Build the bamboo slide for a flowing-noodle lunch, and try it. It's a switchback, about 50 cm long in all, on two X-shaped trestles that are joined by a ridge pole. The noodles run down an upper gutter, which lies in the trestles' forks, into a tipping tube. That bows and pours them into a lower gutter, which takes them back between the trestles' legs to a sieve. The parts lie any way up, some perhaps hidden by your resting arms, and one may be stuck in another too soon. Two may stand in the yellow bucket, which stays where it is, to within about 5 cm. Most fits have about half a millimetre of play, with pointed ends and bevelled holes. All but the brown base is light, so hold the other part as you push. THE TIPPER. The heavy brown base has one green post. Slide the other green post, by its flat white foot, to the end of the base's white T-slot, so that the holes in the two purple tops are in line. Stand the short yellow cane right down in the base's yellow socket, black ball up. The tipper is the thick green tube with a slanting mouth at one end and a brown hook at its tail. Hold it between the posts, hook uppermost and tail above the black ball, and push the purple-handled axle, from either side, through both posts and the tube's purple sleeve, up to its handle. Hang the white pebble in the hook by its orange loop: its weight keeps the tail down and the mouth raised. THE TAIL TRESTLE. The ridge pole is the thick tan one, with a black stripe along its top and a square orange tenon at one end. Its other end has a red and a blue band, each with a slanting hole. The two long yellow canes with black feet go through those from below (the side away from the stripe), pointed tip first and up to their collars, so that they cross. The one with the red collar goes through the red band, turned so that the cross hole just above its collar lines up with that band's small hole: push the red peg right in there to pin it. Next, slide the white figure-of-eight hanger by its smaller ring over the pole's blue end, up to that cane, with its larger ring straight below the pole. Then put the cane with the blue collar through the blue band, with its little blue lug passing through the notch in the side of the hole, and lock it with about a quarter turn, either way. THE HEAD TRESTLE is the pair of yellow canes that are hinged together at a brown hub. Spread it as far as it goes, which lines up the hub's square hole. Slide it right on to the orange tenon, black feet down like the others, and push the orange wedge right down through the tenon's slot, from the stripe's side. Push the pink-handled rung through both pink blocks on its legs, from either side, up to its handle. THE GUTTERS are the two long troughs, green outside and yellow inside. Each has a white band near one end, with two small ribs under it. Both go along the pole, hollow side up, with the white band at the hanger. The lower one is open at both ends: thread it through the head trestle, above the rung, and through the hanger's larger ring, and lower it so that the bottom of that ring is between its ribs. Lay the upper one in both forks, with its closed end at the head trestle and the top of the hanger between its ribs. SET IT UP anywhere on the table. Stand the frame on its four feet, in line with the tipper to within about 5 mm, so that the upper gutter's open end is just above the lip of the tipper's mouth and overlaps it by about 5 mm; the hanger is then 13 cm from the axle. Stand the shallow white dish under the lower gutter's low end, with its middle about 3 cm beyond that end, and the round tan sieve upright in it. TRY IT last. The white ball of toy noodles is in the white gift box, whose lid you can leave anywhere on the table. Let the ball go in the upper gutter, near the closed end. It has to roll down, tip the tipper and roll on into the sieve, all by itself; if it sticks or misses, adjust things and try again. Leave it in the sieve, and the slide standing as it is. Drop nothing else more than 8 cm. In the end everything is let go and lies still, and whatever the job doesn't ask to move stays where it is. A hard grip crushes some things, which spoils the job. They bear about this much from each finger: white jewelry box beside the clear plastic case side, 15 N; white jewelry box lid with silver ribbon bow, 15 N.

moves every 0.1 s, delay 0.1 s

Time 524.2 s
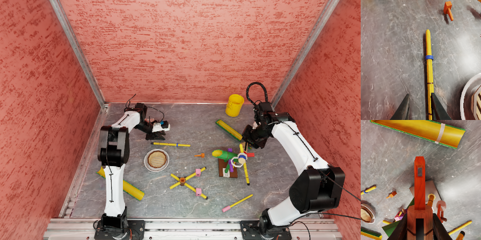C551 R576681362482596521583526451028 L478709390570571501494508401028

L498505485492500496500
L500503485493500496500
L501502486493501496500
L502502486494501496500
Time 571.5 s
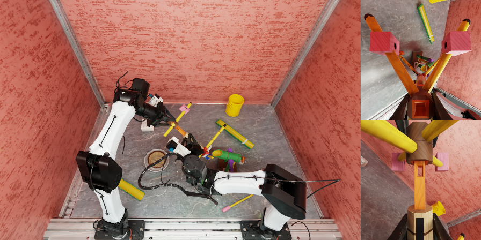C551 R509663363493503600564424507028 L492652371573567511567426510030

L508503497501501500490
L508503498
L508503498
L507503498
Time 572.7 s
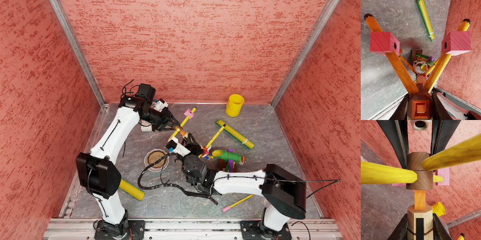C551 R509663363493503600564424507028 L497657368574567510566426509030

L507503498
L506503498
L506503498
L507503498
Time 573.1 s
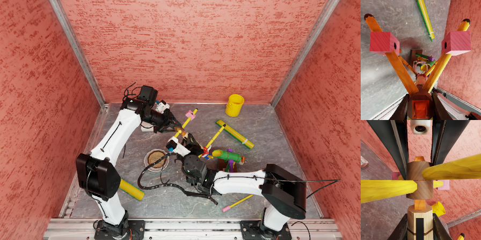C551 R509663363493503600564424507028 L499658367574567510566426509030

L506503498
L507504498501500501490
L507504498
L506503498
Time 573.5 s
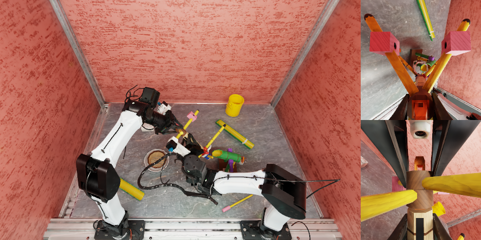C551 R509663363493502600565424506028 L501659366574567509566426509030

L504502499
L502501500
L502501500
L502501500
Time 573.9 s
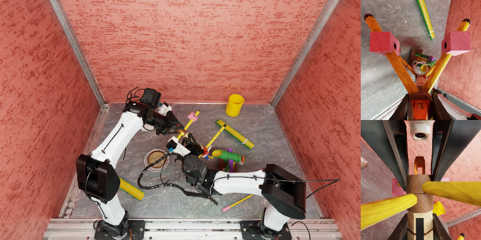C551 R509663363493502600565424506028 L501660365574567510566426509030

L502501500
L502501500
L502501500
hold
hold
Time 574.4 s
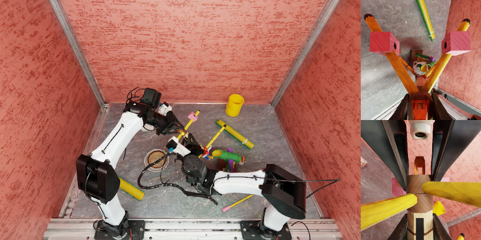C551 R510663363494502600565424506028 L501660366573567511567426508030

hold
L500501500500500500522
L498501501500500500522
L490493500500500500520
L479484501
L472477500
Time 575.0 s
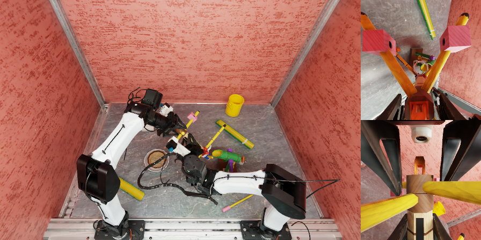C551 R509663363493502600565424506028 L502660364573568509567427508050

L468470500
L476476498
L486485496
L493493495
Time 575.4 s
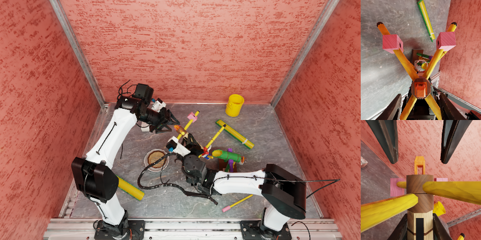C551 R509663363493502600565424506028 L494654365572568511568427508050

L495493498
L495492500
L495492501
L496493502
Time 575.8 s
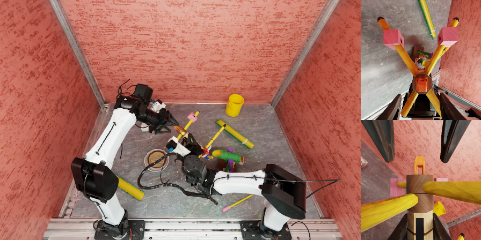C551 R509663363493502600565424506028 L494654364572568510568427508050

L497496502
hold
hold
hold
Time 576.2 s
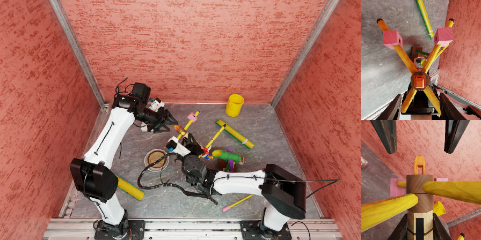C551 R509663363493502600565424506028 L493652364573567510567426508050

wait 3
L494500503499498500500
L490500505499496500500
L487499506499495499500
L489500505498496499500
L491499503498497499500
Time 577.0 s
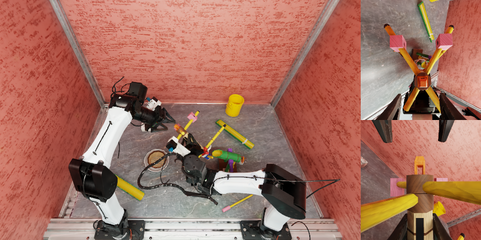C551 R509663363493502600565424506028 L490652366573567513566426511050

L493499501498497499500
L493499501498497499500
L493499502498497499500
L495499501498497500500
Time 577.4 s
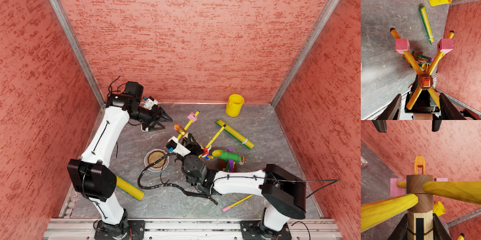C551 R509663363493502600565424506028 L487651367573567515565425513050

L497499499
hold
hold
hold
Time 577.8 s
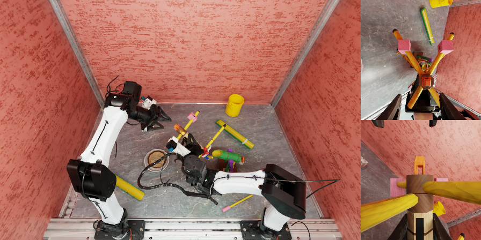C551 R509663363493502600565424506028 L486651368573567515565425514050

R504491501501499500490
R508483503
R511475504501498502490
R515469504501499503490
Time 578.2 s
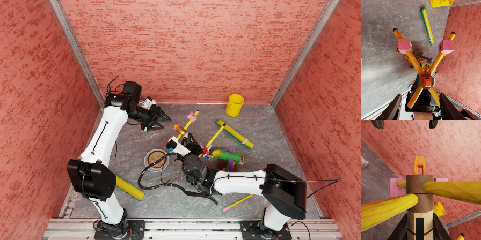C551 R510661364492502600564424507028 L486651367573567515565425515050

R518461505501499503490
R519458505501498503490
R513469504
R514466504501498502490 L503501499502503501500
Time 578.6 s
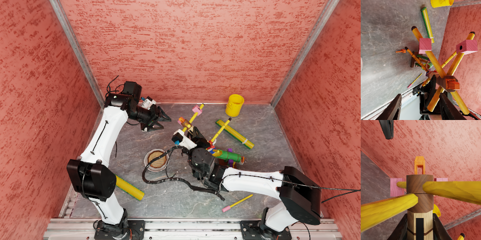C551 R515652365492500600567426506028 L486651367573567515565425516050

R514466505500497502490 L505502499504505502500
R512471504500497501490 L505502499504506502500
R517465505501497503490 L507506500507509504500
R519462505501496504490 L510509500508513506500
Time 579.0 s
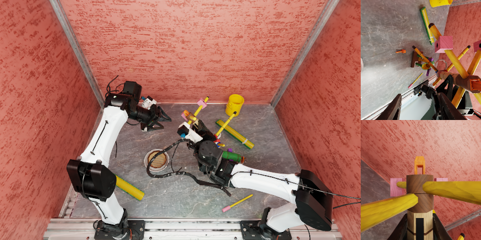C551 R520642367490499600569428506028 L487650367573567515566425511050

R515471504501497503490 L509511501507511506500
R520468505501497505490 L509515503507512506500
R522468505502496505490 L509520503507513507500
R524468507502495506490 L510521504507514508500
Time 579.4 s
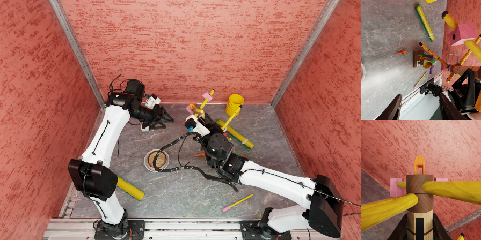C551 R526635370488498599570429507028 L489651366572568513569428497050

R529463508503495508490 L511521504507516508500
R529462507503494509490 L511521504508517508500
R527465507503493508490 L510522503508516508500
R529469507503492508490 L512526503508517509500
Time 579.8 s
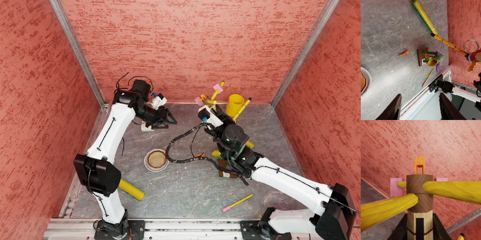C551 R535627374488495599573432505028 L492653367570571510572432483050

R529471507503491509490 L514528503509517509500
R524476505502492508490 L513526505508516509500
R525485505503491509490 L515530506508516509500
R527493506504490510490 L517533509509517510500
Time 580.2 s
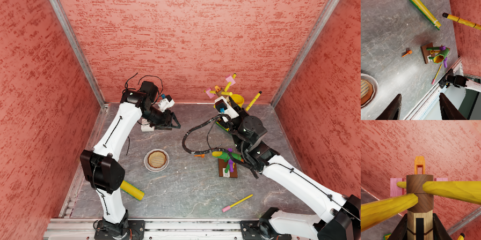C551 R547621378486492599577437506028 L495658367566575506572439466050

R523497504504491509490 L514532508508515509500
R522508504504491509490 L516534509509516510500
R519512504505490509490 L518536510511517510500
R513508501505491509490 L516532510509514508500
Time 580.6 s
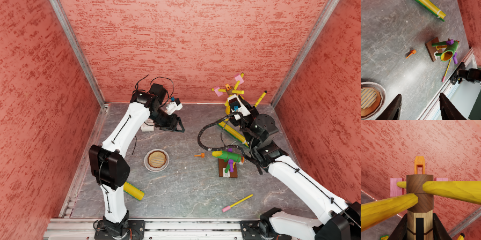C551 R557625382482491598580441509028 L499664367560580502571448452050

R507497498505494507490 L519536510510516509495
R497486494506494506490 L520539511511518510495
R495484494506495505490 L524543510513521511494
R498487495505497505490 L527546509513523512500
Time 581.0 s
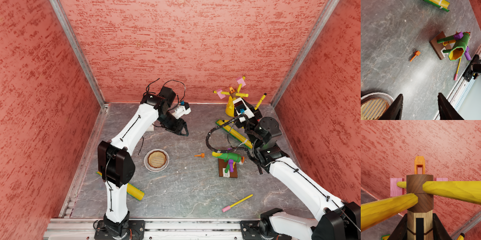C551 R561628384479490597582444512028 L505672369554584501565459437046

R499489495504498504490 L526546508513523512500
R499490495504498504490 L525545508514523511500
R500493496503499503490 L523544506514523511500
R501495497502499502490 L523545505513524511500
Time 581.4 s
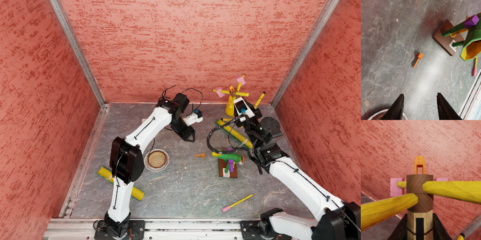C551 R560626383477487596583445512028 L513683369546589500552473419044

R501497497 L523546503512524512494
R500499498 L523546502512523512495
L515536503509517509500
R500502501 L513531502508515507500
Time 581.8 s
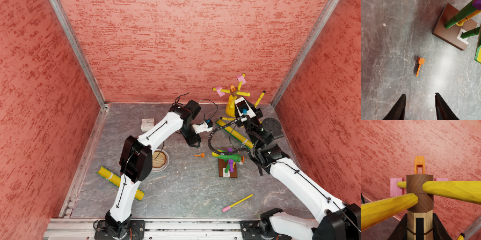C551 R560625382477484596584447512028 L520693368537593500535486407039

R501502501 L512530503508514507500
R501502501 L510529503506512506500
R500502501 L510531501504511507500
R500502501 L510529499503511506500
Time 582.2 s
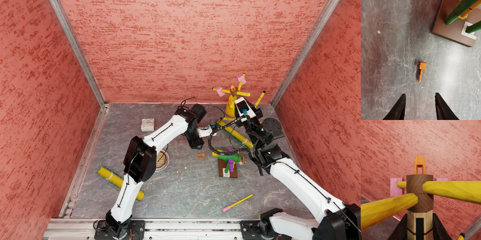C551 R560625382477484596584447512028 L523697369533594503523495403039

R500502501 L508525500503508505500
R500502501 L507523500503508505500
R500502501 L507523500502507505500
L506524499502507505500
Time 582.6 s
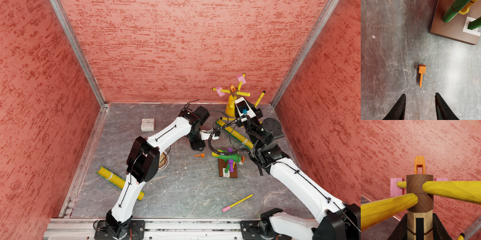C551 R560625382477484596584447512028 L525699369531595504516499401039

L507525498501507505500
L507525498502507505500
L507526498501507505500
L505524499501506505500
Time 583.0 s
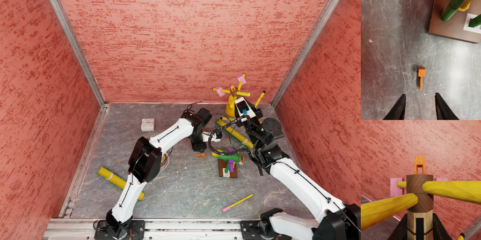C551 R560625382477484596584447512028 L527701368529595505512502401039

L503522499500504504500
L502519500500503503500
L502517500500502503500
L502517499499502503500
